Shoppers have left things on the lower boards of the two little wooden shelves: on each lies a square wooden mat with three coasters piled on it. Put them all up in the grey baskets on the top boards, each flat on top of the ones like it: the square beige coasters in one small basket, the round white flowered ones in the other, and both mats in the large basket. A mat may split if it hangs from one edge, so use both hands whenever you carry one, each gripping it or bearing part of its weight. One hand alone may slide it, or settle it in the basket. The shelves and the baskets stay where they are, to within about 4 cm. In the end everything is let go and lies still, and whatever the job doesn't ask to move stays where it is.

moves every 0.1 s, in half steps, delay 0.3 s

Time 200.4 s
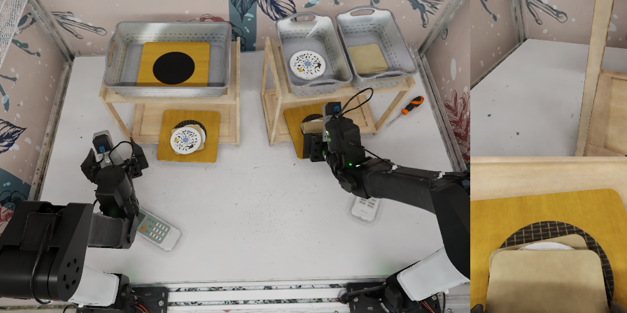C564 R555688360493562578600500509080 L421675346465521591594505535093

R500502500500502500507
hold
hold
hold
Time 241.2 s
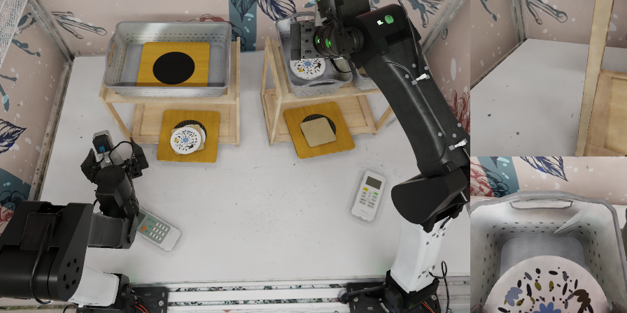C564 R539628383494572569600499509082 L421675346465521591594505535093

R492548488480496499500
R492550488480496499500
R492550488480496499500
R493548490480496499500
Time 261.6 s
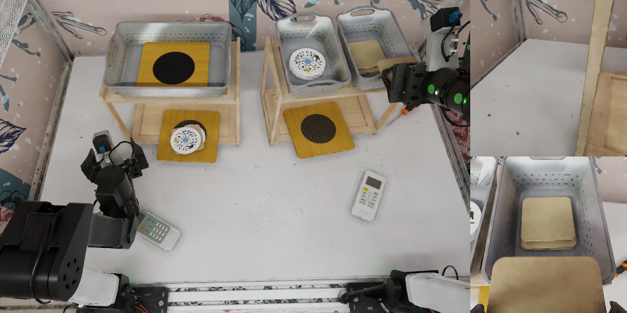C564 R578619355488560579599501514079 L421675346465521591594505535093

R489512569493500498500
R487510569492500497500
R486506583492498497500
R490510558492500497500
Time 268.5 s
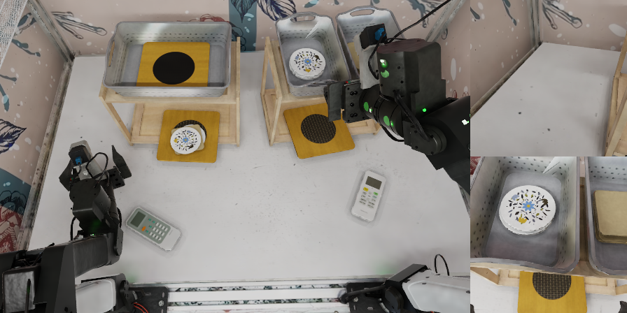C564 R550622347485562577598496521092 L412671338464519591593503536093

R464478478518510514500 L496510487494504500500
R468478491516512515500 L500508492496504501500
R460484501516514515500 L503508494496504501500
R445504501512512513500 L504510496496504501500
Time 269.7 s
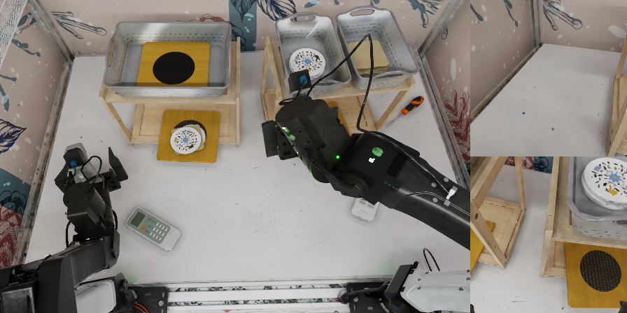C564 R523635337486561578597494522092 L411670336465519592594503535093

R446492506509508516500 L503510494
R444484507510508518500 L502510496
R441480510512510519500 L502510496
R426486508512508519500 L502510496
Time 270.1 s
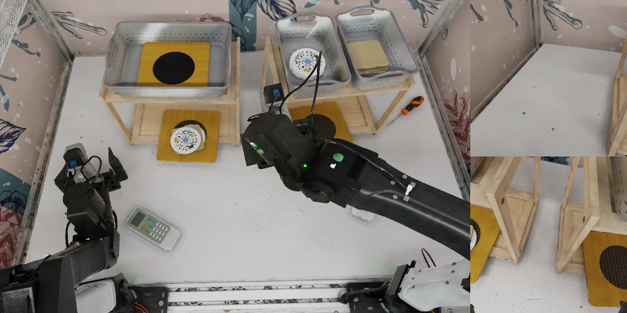C564 R514643336487562577597492523092 L411670336465519592594503535093

R443484508510508518500 L502510496
R444488507509508516500 L502510496
R440486508509508516500 L502508496
R426490508509508516500 L502506496
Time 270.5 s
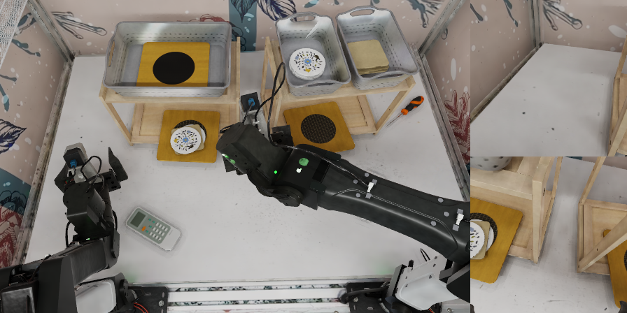C564 R504648335486563577597493523092 L411670336465519592594503535093

R443488506508508515500 L500506497
R443490506508508515500 L500506497
R442490507508508515500 L500504497
R427496506506508516500 L500504497
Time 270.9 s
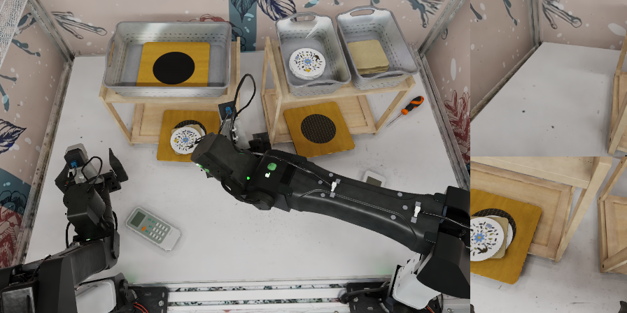C564 R494654334486563576597493524092 L411671336465519592594504535093

R445494504506506513500 L500504497
R447500507505506512500 L500504497
R447502513505508512500 L500504497
R433508515505508512500 L500504497
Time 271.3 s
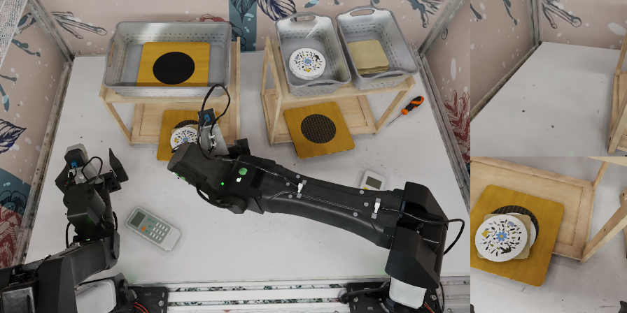C564 R484659333485564575597495524092 L411671336465520592594504534093

R451502512505506509500 L500504497
R464512519504506507500 L500504497
R474514531505506509500
R470516541507506510500
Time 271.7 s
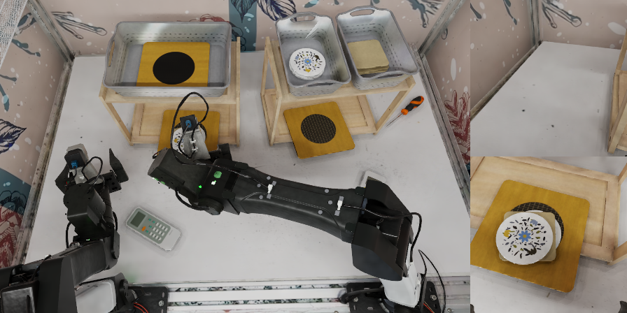C564 R474666334484565575597496524092 L411671336466520592594504534093

R473510535507506510500
R478500541508504512500
R482488543508504515500
R484482542508504515500
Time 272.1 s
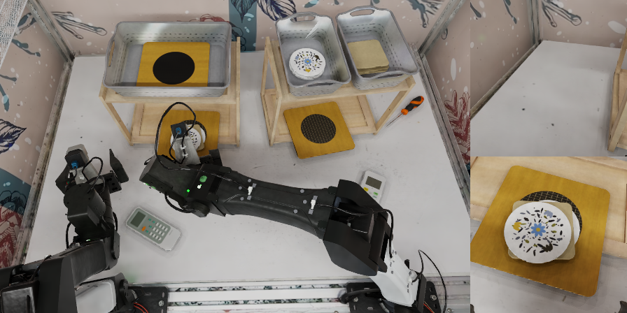C564 R470675335485566574597494524092 L411671335466520592594504534093

R485486537506504513500
R483486532505502512500
R484484528505500512500
R483480526505500512500
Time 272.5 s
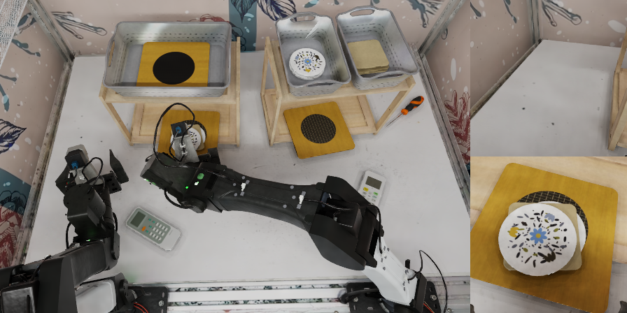C564 R469679339486565575597495523092 L411672335466520592594504534093

R484480528505500512500
R484484528505502512500
R485482525505502512500
R486476521504502513500
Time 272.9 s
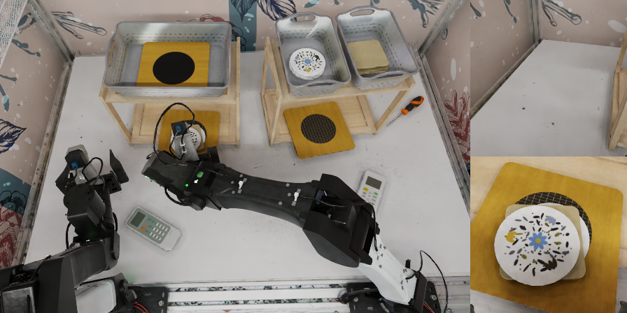C564 R469681341486565575597495522092 L411672335466520592594504534093

R486470518504500513500
R485466516504500513500
R488466516505502512500
R488466516505502512500
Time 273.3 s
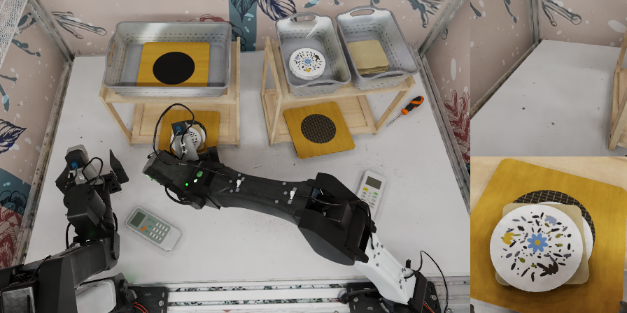C564 R468684343487565575597494522092 L411672335466520592594504534093

R489466515505502512500
R489468515505502512500
R489468515505502512500
R489468515505502512500
R489468515504502510500
R489468515504502510500
R491470514504502510500
R494478511502502509500
R495482510503502506500
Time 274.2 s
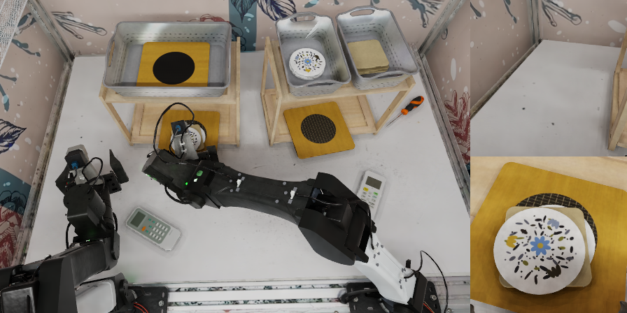C564 R468683343485564575597496522092 L411672335466520592594504534093

R495482510503500506500
R497482511503500506500
R495482510503502506500
R495482510501502507500
R497482508501502507500
R497482508503502506500
R497482508503500506500
R497482508503500506500
R497482508503502506500
R497482508501502507500
R497482508501502507500
R491490529503502506500
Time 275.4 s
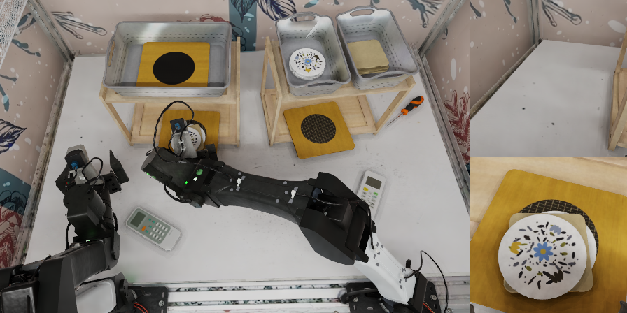C564 R467682344485564576597497523092 L411672335466520592594504534093

R486498547503502506500
R484502554503500506500
R488506549
R487502539
R481494533501498507500
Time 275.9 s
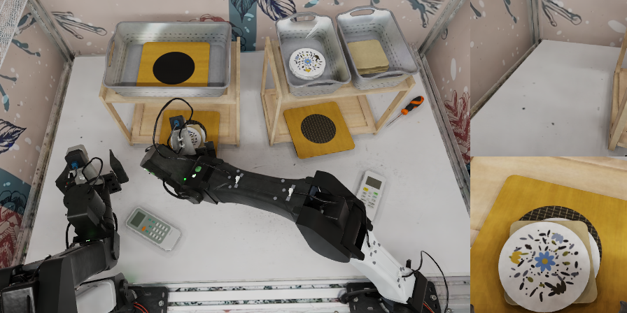C564 R466683347485563576598497522092 L411672335466520592594504534093

R480490529502498509500
R482488525502498509500
R488488522503500506500
R491492519503500506500
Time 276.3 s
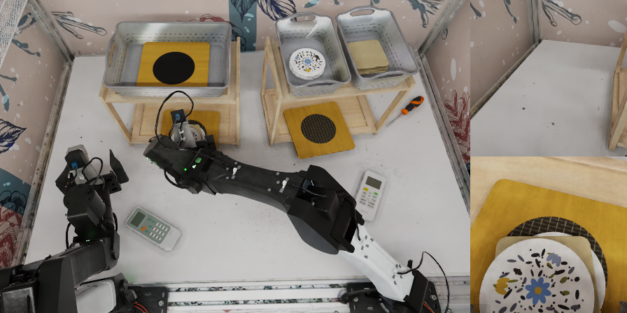C564 R466686353486564576598496521092 L411672335466520592594504534093

R492494518503500506500
R492498515
R492498515501500507500
R492494512501500507500
